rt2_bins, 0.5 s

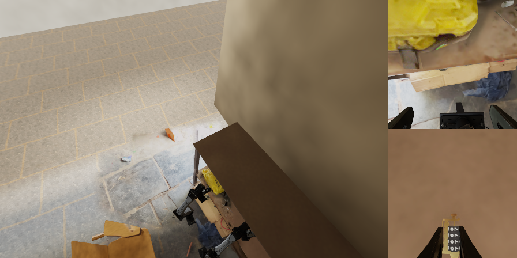R 414 -218 349, 58 -38 -72, -51 -86 3, 21. L 190 263 367, 49 -1 -87, -1 -100 0, 92. Camera -125 -211 2218, 24 55 -80, 92 -40 0

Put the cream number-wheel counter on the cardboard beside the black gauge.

0 47 199 127 126 123 213 227 128 128 128 128 128 128 0
